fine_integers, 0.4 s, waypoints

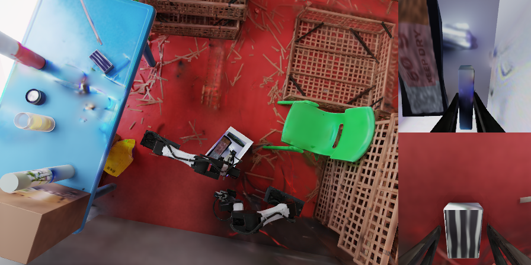R -146 -121 24, 0 22 -98, 100 7 1, 78. L 71 -14 45, 23 -7 -97, -23 -97 2, 22. Camera 91 190 1558, 6 3 -100, 41 -91 0
-14587,-12092,2369,-20300,-21776,-2410,7806,7098,-1354,4543,30524,-3446,3627,2228

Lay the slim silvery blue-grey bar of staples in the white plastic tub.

-14591,-12085,2370,-20305,-21781,-2407,7792,7053,-457,3453,30749,-3445,3630,0
